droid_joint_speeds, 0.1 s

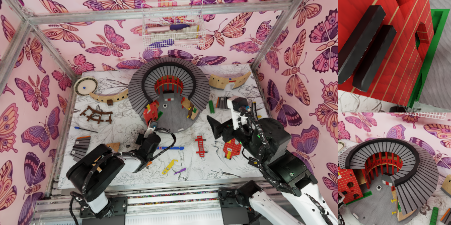R joints 26 46 58 -30 1 0, 267 -177 350, 86 39 -34, 42 -91 0, 88. L joints -45 109 34 36 -39 -1, 343 110 26, 86 3 -51, -20 -91 -38, 0. Camera 25 7 869, 44 -2 -90, -6 -100 -1

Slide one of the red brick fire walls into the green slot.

[0.00, 0.00, 0.00, 0.00, 0.00, 0.00, 0.05, 0.02, 0.11, 0.20, -0.08, 0.02, 0.02, 1.00]
